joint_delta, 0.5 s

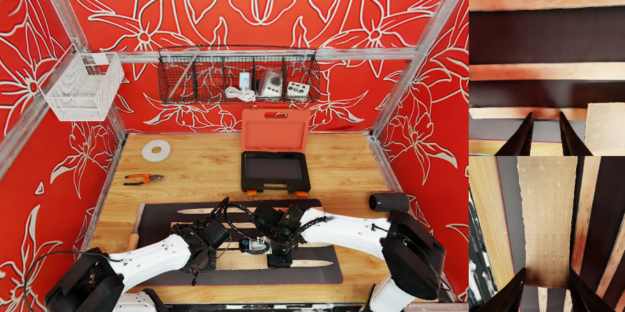R joints 56 97 61 -49 -4 -35, 167 -43 50, 0 12 -99, 100 -1 0, 57. L joints -45 74 32 -42 -9 -44, 155 182 20, 17 4 -98, 0 -100 -4, 37. Camera -124 69 875, 65 0 -76, -1 -100 -1

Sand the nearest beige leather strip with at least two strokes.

R483486440542493485485 L499514484545502500501
